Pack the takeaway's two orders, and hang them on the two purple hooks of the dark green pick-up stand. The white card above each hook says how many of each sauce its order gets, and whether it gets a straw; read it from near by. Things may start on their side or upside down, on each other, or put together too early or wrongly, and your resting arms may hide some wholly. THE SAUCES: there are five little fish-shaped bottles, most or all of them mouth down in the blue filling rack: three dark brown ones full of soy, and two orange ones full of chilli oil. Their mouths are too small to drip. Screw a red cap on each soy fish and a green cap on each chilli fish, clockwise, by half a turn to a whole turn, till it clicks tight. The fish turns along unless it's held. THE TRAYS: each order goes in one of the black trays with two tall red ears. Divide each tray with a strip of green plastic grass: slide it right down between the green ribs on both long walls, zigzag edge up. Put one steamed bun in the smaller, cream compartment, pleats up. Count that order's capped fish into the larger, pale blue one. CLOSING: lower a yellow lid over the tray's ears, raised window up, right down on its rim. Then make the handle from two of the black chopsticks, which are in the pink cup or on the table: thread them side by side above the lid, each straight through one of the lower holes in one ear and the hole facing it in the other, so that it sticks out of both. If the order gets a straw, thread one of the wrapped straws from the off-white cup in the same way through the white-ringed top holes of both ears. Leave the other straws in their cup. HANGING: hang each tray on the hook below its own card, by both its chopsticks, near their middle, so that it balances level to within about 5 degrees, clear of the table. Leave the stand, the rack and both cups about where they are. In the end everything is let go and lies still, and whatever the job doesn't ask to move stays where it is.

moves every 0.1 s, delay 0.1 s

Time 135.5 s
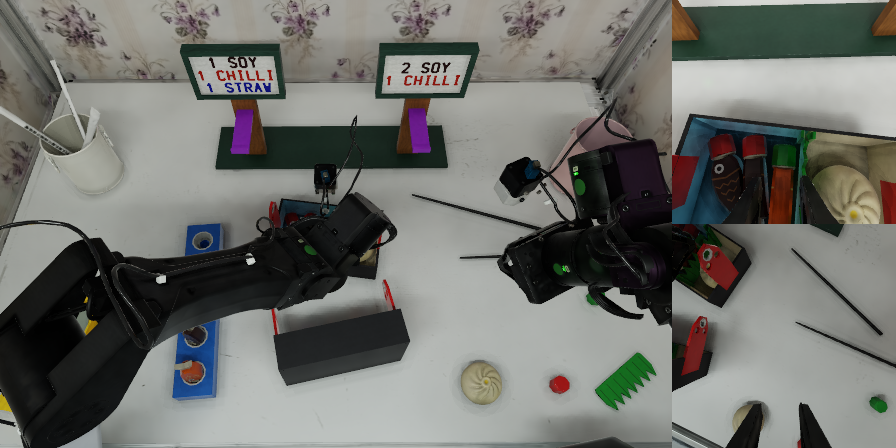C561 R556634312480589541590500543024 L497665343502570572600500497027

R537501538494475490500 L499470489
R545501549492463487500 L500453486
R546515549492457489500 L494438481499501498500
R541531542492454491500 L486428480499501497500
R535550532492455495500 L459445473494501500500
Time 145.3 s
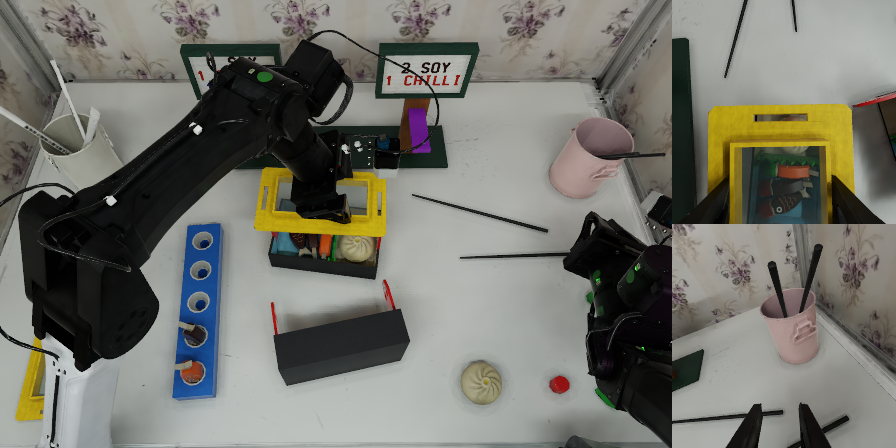C561 R596644334526527593591525468024 L505645340547588495490500401066

R505480503509503499500 L503498492498506496500
R504483503507502498500 L503496494499504496500
R503487502505501498500 L504496495499504496500
R501491502503500499500 L503496495498503496500
R501495501 L504495495499503496500
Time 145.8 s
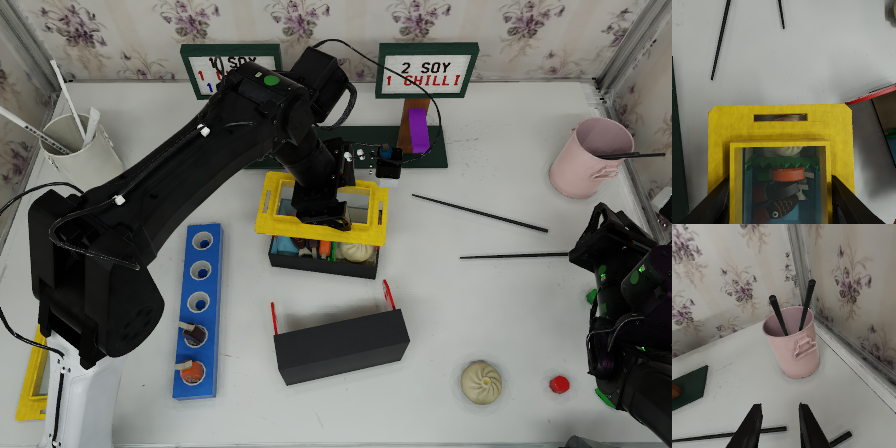C561 R598640335528520594591527467024 L505645338547588492487499401066

R500497501 L503495496499502497500
R500497501 L502496497
R499497501 L501497498
R499498501 L500497499
L499498499
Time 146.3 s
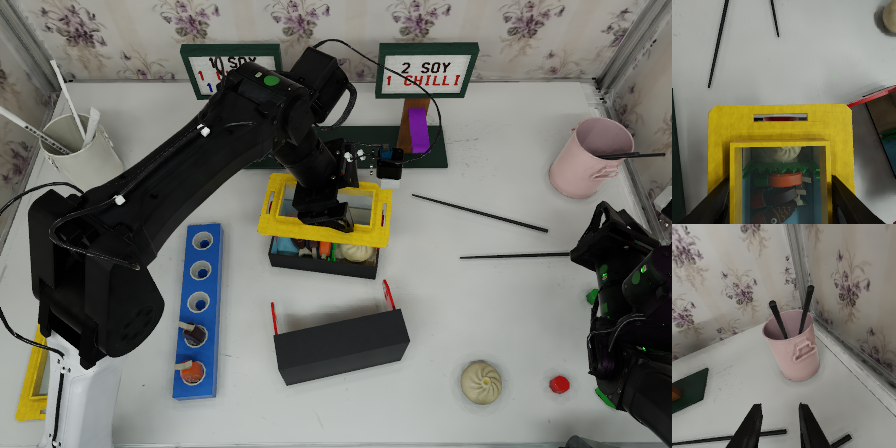C561 R598639335528519594591527467024 L506645338549587491485498401066

L499498500
L499498500
L499496501
L499496501
L500496501
